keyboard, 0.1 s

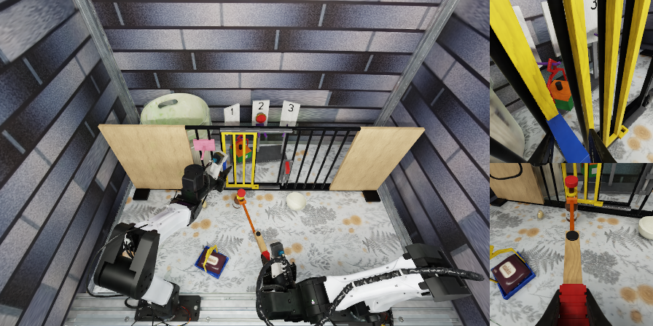R 76 744 244, -33 45 83, 94 8 33, 23. L -65 682 552, 51 21 84, 82 18 -54, 34. Camera 886, 1 77 64, 100 -1 0

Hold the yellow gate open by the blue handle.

R> x23 L> x2
